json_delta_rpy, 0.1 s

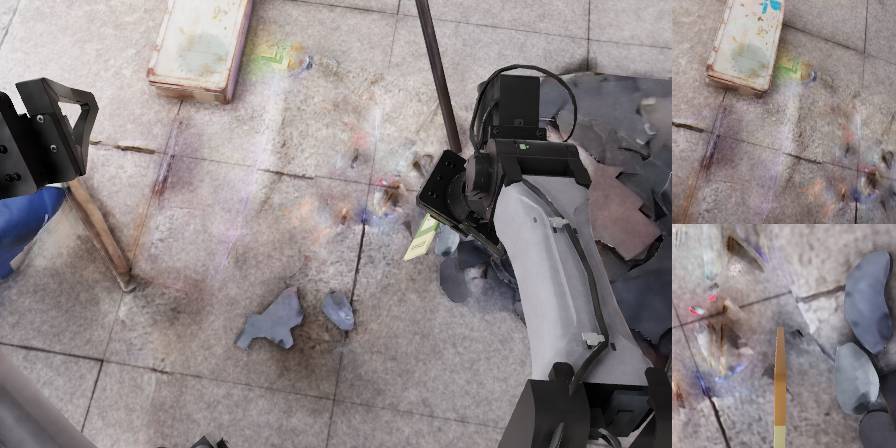R 356 -69 109, 26 19 -95, -31 -91 -27, 3. L 260 283 392, 76 -7 -64, 16 -94 30, 84. Camera 51 19 809, 35 5 -94, 15 -99 0

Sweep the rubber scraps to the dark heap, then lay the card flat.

{"right": {"position": {"x": -4.2, "y": 9.5, "z": 0.1}, "rotation": {"roll": 0.1, "pitch": 0.0, "yaw": 0.3}, "grip": 0.00}}
